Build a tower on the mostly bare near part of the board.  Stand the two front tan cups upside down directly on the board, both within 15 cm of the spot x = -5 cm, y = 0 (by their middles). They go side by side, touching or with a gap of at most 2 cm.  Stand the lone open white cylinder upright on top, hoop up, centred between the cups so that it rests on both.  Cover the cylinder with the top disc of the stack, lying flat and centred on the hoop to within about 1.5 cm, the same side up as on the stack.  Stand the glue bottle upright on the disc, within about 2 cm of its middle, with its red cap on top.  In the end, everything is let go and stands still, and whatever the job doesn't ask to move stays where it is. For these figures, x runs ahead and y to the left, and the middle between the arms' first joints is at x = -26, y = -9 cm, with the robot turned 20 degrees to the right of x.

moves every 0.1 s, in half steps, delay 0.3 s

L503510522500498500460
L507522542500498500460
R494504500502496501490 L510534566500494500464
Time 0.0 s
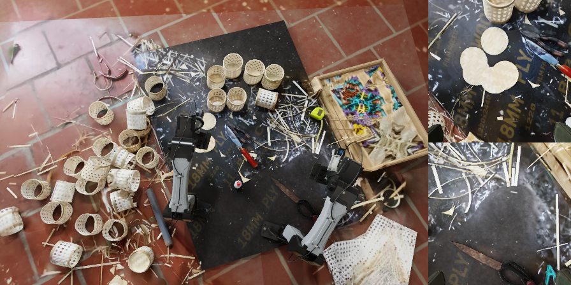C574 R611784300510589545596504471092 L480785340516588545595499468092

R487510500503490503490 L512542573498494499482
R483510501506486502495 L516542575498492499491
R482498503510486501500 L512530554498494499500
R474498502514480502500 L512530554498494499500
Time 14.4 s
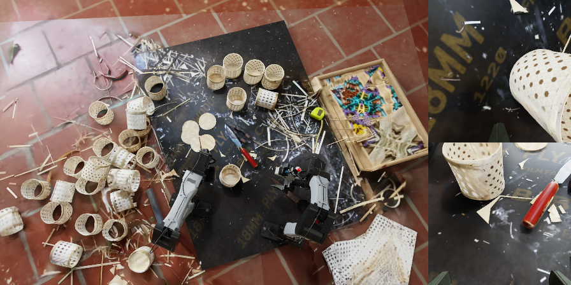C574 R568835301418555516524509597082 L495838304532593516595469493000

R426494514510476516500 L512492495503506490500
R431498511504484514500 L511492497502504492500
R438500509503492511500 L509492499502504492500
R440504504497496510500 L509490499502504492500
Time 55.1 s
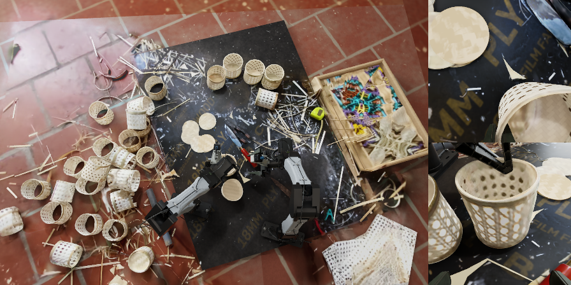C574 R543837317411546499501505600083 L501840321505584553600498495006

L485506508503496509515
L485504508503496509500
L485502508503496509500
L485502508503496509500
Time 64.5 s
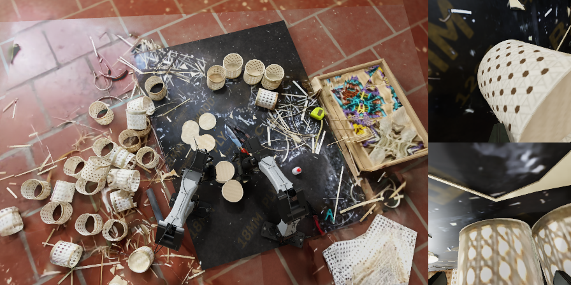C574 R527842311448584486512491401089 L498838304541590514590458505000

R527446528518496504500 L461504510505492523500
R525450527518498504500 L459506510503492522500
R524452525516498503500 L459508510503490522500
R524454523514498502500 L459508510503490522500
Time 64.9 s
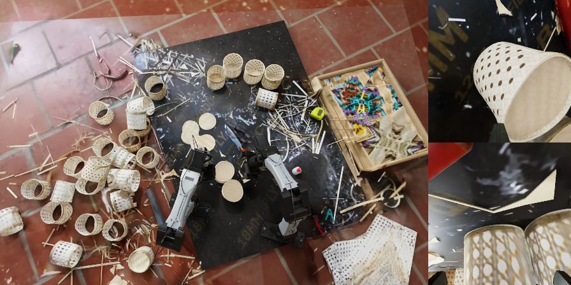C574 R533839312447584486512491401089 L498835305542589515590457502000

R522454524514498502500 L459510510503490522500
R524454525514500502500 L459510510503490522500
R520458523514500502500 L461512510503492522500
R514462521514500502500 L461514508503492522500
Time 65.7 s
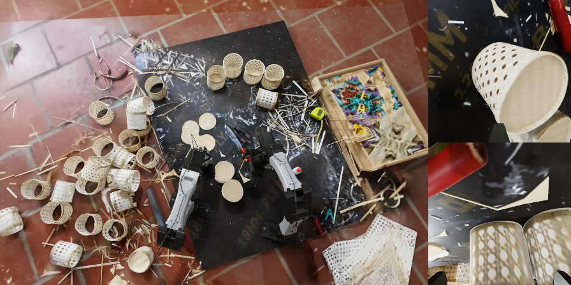C574 R536836313447583486513492401089 L497832305543589516590456502000

R508470515510500501500 L461518508503490522500
R505482510508500501500 L465516510502490520500
R503494503 L470514507503492518500
L475512505501494515500
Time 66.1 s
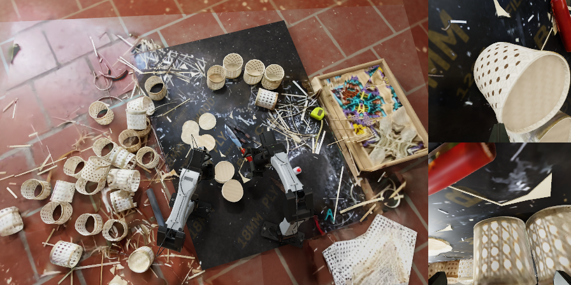C574 R537833315446583490513497401089 L496833305541590516591458503000

L482510503501496511500
L489508501500498506500
L494506498
L497506497
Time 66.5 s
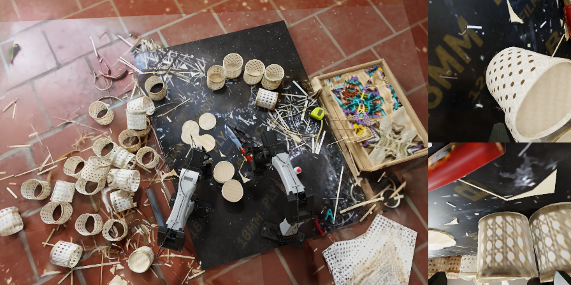C574 R537831315445583492513498401089 L493833306535592518593464505000

L499506497
L501504496
L501504496
L501504496
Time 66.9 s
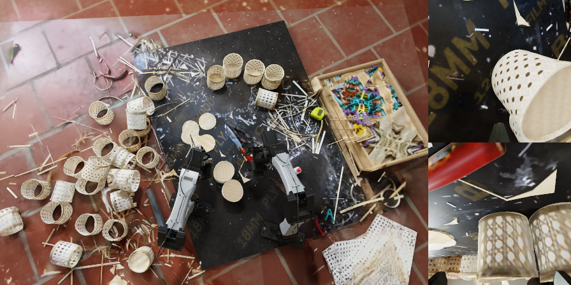C574 R538831315445583492513498401089 L492833307533592519594465506000

L501504496
hold
hold
hold
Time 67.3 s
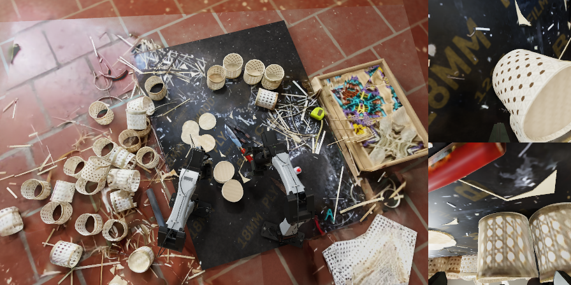C574 R538832315445583492513498401089 L492834306533593519594466506000

hold
R501502498520468502500 L490486511499500502500
R501502498540438507500 L477474524501500504500
R500502500550422508500 L463454543504502506500
R498502499552420508500 L457436560510506508500
R498502499550422508500 L454432565512510508500
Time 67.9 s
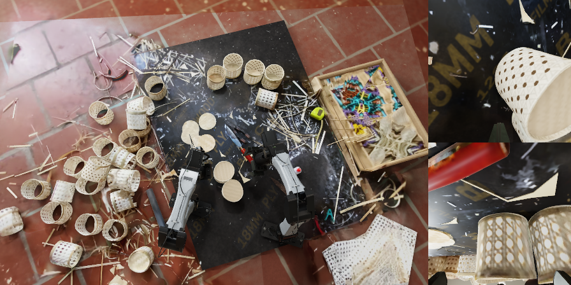C574 R538832315446583492523506403089 L490834306531594517594467508000

R498502499536444505500 L470450547511510506500
R498502499538442506500 L459458541512510508534
R498502499542436507500 L443460538510508509534
R499502497544432508500 L435458544511508510519
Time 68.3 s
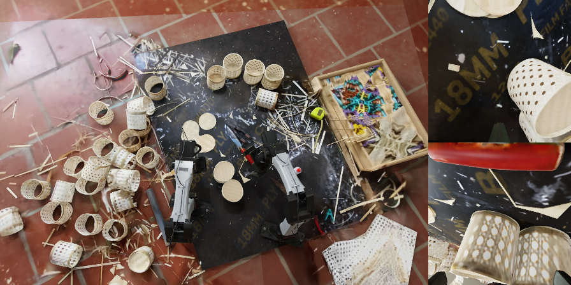C574 R538832315445583492555528421089 L482827313528595517595471508000

R499502497546430507500 L427468537511510512500
R499502497546428507500 L419476528510510514500
R499502496546426507500 L412480524510510514500
R499500496534444507500 L439482520509512511500
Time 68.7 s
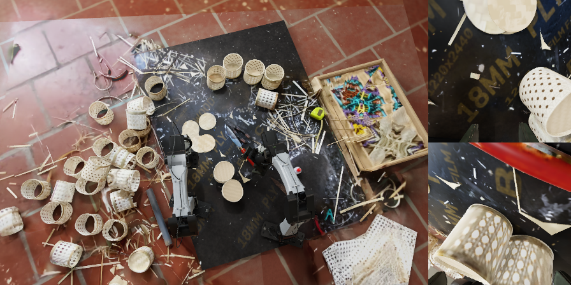C574 R538832314445583492573544448089 L473823317525595518596473508034

R497500497535444507500 L437484519508512513500
R496500499537440508500 L427486518506512513500
R496500499544434508500 L410486519506508515500
R496500499534448507500 L436486517506510513500
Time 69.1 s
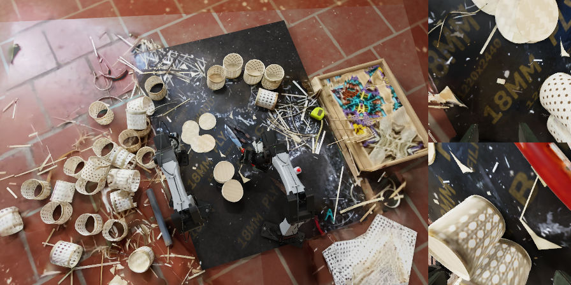C574 R539832314445583491583553481089 L462822319522596520597477506034

R507496498523470501500 L434486516506510513500
R517494499513488498500 L422484519508508513500
R526490498510498495500 L407486520506506515500
R520492496508500496500 L431488519506508513500
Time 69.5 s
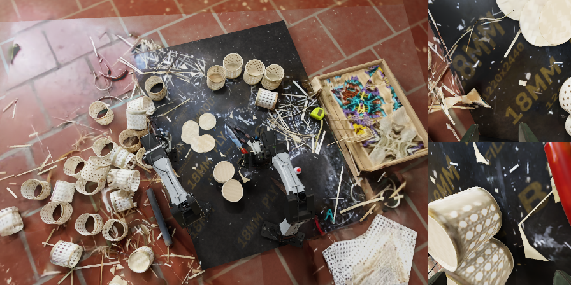C574 R539832314445583491582556511089 L451822320518596520598480505034

R536488493509508490500 L428492521506508515500
R557486493511514485500 L417492521508508515500
R560486496512516483500 L417494521508506515500
R567482501514520482500 L439508518506506513500
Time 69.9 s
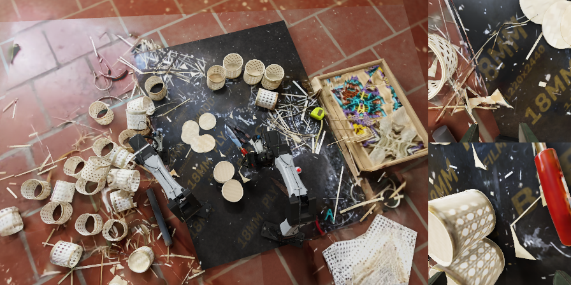C574 R543830315447585497584553514089 L440822320516597521598483504034

R572486498513524479500 L459520516505506510500
R564490498510522482500 L472520514504504508500
R568490499513522481500 L485528506
R573492496513524479500 L491532501
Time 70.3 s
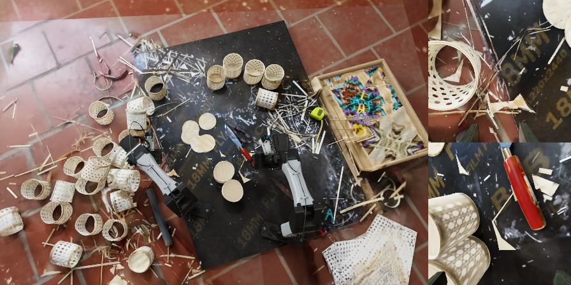C574 R554825315456589510589544510089 L430823323510596524599489502034

R563498495510520482500 L491526501
R567500488513522481481 L493518502
R573506482513524479481 L492510504
R563510481510522482491 L492508504
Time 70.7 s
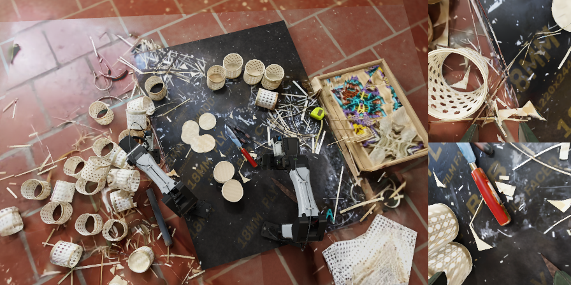C574 R565821316467591523594534503089 L429827323510596525599490500034

R566510479513522481500 L492508504
R572516473513524479500 L492508504
R564516472508522482500 L493506502
R567514474511522480500 L496504501
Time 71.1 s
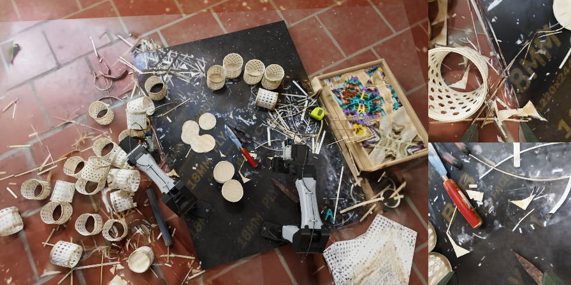C574 R575820314478591535597525496071 L429828323510596525599490500034

R571516475513524481500
R564518472508520482500
R557516474508518482500
R551516479507514484500
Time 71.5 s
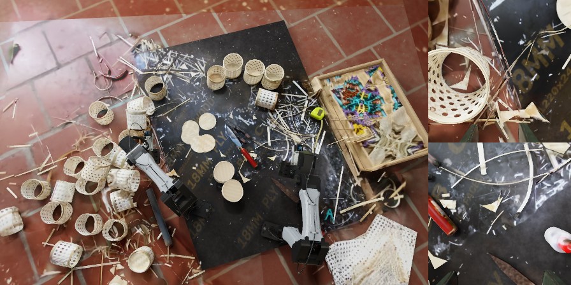C574 R586821310492589545597516484071 L428828323510597524599490501034

R547518478505514485500
R539516483504510489500
R532516485503508490500
R520516490500504494500
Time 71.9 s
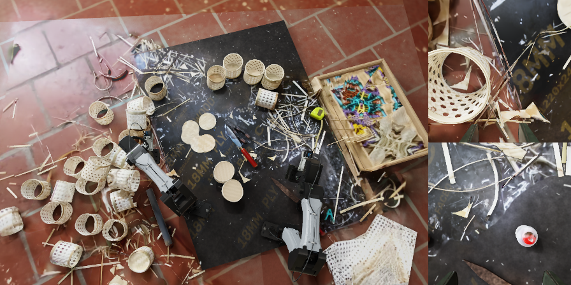C574 R595821306505586551596509475071 L428828323510597524599490501034

R514518490500504494500
R513518492500502494500
R518516491500504494500
R518516491499504496500
